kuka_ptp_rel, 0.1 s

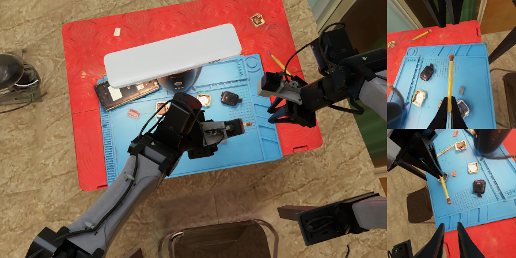R joints 2 91 65 -61 -37 -60, 279 -194 115, 2 62 -79, 89 -37 -27, 23. L joints -45 106 68 -12 25 43, 284 -64 78, 11 -69 -72, -98 5 -20, 7. Camera 140 37 817, 22 -6 -97, -27 -96 0

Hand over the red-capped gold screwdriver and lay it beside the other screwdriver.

R: PTP_REL {A1 -0.06, A2 0.00, A3 -0.09, A4 0.21, A5 -0.01, A6 0.03}
R: GRIP(26.5)
L: PTP_REL {A1 -0.58, A2 1.78, A3 2.76, A4 -2.74, A5 0.17, A6 2.66}
L: GRIP(1.4)
